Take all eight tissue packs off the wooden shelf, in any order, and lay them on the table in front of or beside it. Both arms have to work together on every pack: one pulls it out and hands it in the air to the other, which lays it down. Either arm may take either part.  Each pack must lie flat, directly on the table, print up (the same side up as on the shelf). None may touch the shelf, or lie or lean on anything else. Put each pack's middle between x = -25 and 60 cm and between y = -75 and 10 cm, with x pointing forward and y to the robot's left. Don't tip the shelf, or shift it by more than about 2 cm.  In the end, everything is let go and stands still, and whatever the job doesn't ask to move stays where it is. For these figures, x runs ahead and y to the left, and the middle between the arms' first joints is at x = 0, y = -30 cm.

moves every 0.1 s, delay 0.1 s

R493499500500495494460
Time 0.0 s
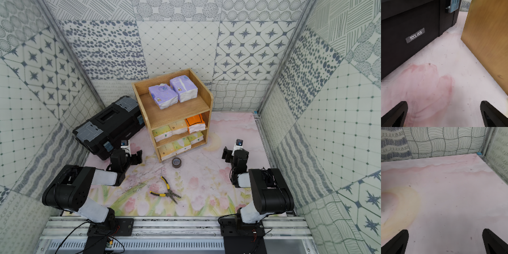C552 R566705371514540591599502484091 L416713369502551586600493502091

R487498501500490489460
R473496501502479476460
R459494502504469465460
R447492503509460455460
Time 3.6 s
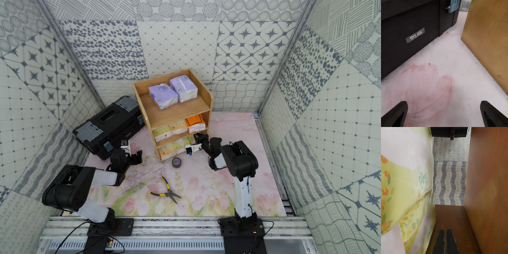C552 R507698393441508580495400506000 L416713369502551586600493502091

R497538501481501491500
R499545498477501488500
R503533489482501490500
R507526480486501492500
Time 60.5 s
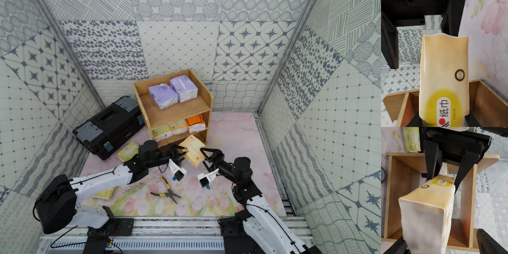C552 R515662337423509563492400504079 L499666342590523538479597491037

R515477477489498495508 L478510490499496501490
R501459485486497494500 L481517491499494501490
R491449493483497492500 L510529505498489502490
R491453497481499491500 L533536519498484502490
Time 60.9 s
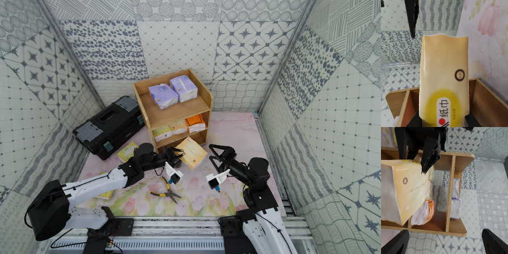C552 R521643331423506564491400498090 L495668339589524539478597490037

R495474500481501491500 L555541529498480501490
R498490502481503492500 L562537539500476500490
R501514502483503493500 L564525547502472496490
R501523502485503494500 L564518549504471494490
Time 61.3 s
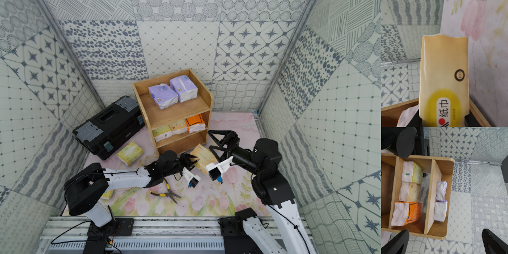C552 R518623330423513562487401504090 L514688343581536546469593482037

R501527501488502495500 L559517548503472494490
R500522501490501496500 L554520545501473496490
R500518501492501497500 L539513550497478500490
R500516501493501498500 L528509555494483505490
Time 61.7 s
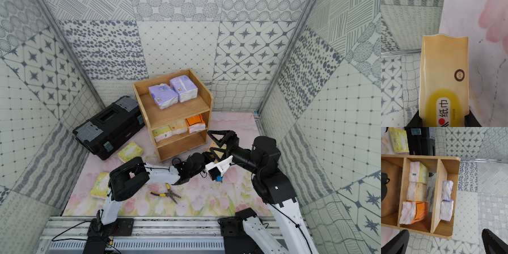C552 R519625330424518562484402510090 L538697355571533562474594479037

R499515502494501498500 L512519547493488507490
R499515501494500498500 L503534536493491507490
R499514501494500498500 L494555523493493508490
R499514501494500498500 L494565514494495508490
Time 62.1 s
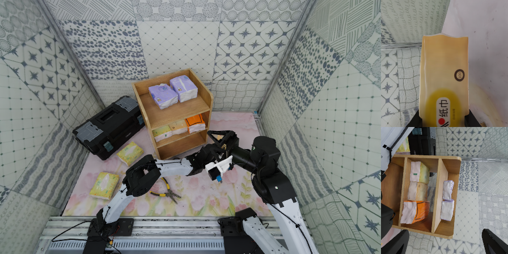C552 R519625330424519563484402510090 L547698368565536567475593474037

R500515501494500498500 L496555511496496505490
R500515501494500498500 L498539511498496501490
R500514502494501498500 L499517510500496499526
R500515502494501498500 L495515506499497500526
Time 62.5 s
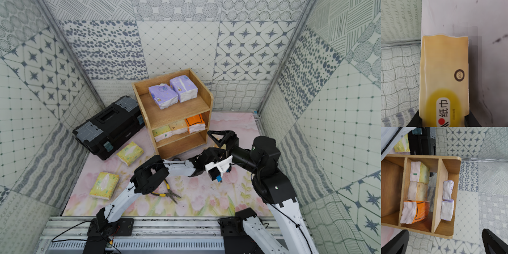C552 R519625330424519563484402510090 L547712370562541566471591471038

R500515502494501498500 L492514504498497502522
R499515501494500498500 L491515503498497503500
R499514501494500498500 L486513495496497504500
R499514501494500498500 L480512489495497505500
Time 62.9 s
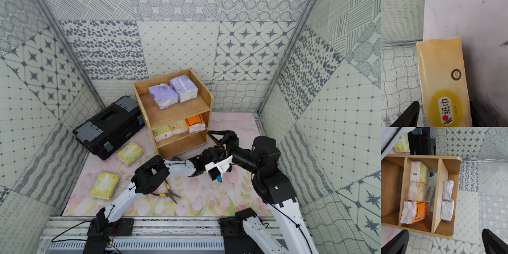C552 R519625330424519563484402510090 L548712370563540567472592471061

R499514501494500498500 L474505483494497506529
R499514501494500498500 L470490481494496506529
R500514501494500498500 L474475483495496506516
R499513501494500498500 L480463485496497504500
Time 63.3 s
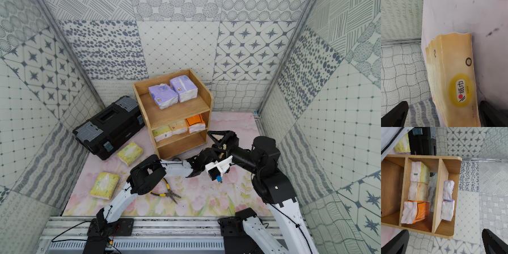C552 R519626330424520562484402511090 L543710367561544566470590468090

R499511501495500499500 L485454491499497501500
R500508501497501499500 L486454494500496500500
R500507501 L487473496499496501500
R500506501 L489492497498496503500
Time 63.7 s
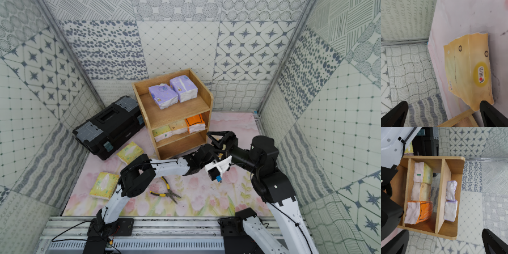C552 R519627330425522562483402513090 L541696364562543565470590469090

R500506500 L490502498498497503500
R500506500 L491501499499496502500
R499506500 L492498500499496501500
R499506500 L493498500500497501500
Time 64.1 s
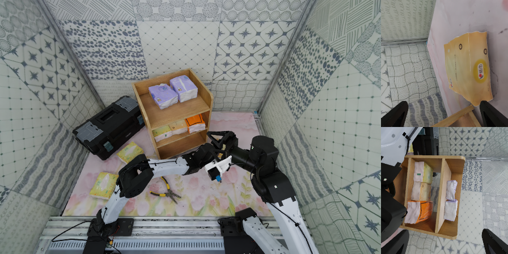C552 R519627330425522562483402513090 L541696364561545565469589468090

R500506500 L493498500500497501500
R500506500 L493497500500497500500
R500506500 L493497500500497500500
R500506501 L493497500500497500500
R500506500 L493497500500497500500
R500506500 L493497500500497500500
R500506500 L493497500500497500500
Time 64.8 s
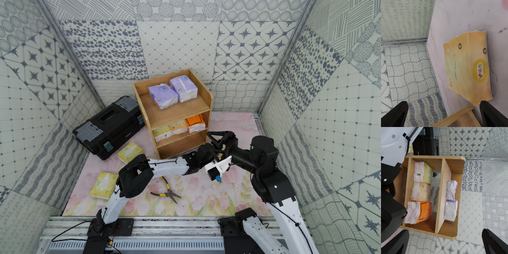C552 R519627330425522562483402513090 L540696364561546565468589467090

R500506500 L495497500
R500506500 L497496500
R500506500 L498497499
R500506500 L498498499
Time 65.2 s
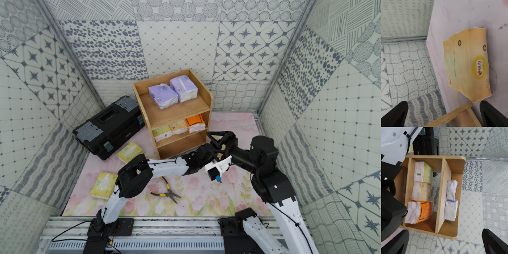C552 R519628330425522562483402514090 L539696364559546566469589467090

R500505500 L498497499
R500504500 L499497499
R500503500 L499497499
R500503500 L499497499
